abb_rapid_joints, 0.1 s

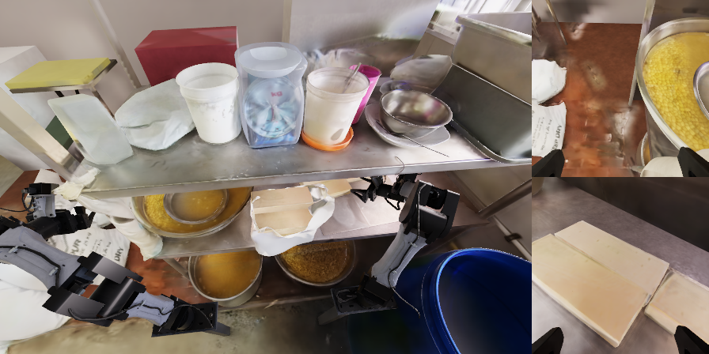R joints -36 116 73 -20 -65 -67, 431 -432 94, 69 62 -37, 69 -72 9, 92. L joints 64 90 96 -61 50 47, 274 583 307, 84 -1 -54, 0 -100 2, 92. Camera -101 26 827, 65 -4 -76, -9 -100 -2
T_ROB_R: MoveAbsJ [-36.1,116.1,72.6,-20.1,-64.6,-67.5], vmax, fine, tool0;
T_ROB_R: g_MoveTo 92.0;
T_ROB_L: MoveAbsJ [64.0,90.3,95.7,-60.7,49.8,46.8], vmax, fine, tool0;
T_ROB_L: g_MoveTo 91.9;

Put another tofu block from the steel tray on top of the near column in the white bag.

T_ROB_R: MoveAbsJ [-37.4,123.4,78.7,-28.4,-69.3,-71.9], vmax, fine, tool0;
T_ROB_L: g_MoveTo 92.0;
